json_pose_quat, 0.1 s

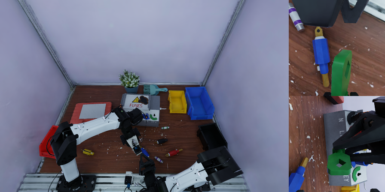R 87 -47 116, 89 40 -22, 29 -11 95, 66. L 162 -8 109, -30 -27 -92, -48 87 -10, 21. Camera -117 -69 877, 64 1 -77, 0 -100 -1
{"right": {"position": [0.087, -0.047, 0.116], "rotation": [0.278, 0.495, 0.605, 0.558], "gripper": 0.066}, "left": {"position": [0.162, -0.008, 0.109], "rotation": [0.181, 0.234, -0.950, 0.098], "gripper": 0.021}}

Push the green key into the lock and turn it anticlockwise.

{"right": {"position": [0.096, -0.041, 0.115], "rotation": [0.276, 0.494, 0.606, 0.559]}, "left": {"gripper": 0.010}}
